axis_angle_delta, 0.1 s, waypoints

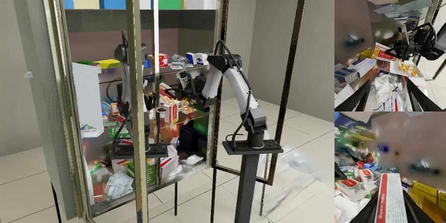R 439 87 133, 44 89 10, 89 -45 9, 47. L 311 186 124, 73 -68 -6, -68 -73 1, 70. Camera -898 190 525, 93 -7 -36, -7 -100 0

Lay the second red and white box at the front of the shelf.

right position: -0.7 -2.7 -0.8; rotation: -0.08 0.32 -0.94 7.4; gripper: 4.4
left position: 0.0 0.1 0.0; rotation: 0.91 -0.42 0.08 0.7; gripper: 7.0
